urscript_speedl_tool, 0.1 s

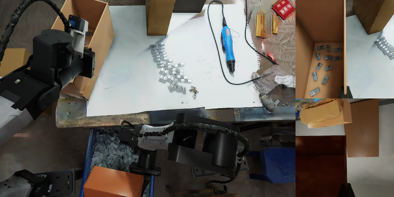R 19 680 -122, -16 18 -97, 98 -11 -19, 3. L -145 515 294, 22 62 75, 96 0 -28, 2. Camera 727, 6 96 28, 100 -6 0

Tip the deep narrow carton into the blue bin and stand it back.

speedl(in_tool([0.020, -0.016, 0.017, -0.01, 0.01, 0.20]), a=5) # right
rq_move(255) # right
speedl(in_tool([0.000, 0.000, 0.000, 0.00, 0.00, 0.00]), a=5) # left
rq_move(255) # left
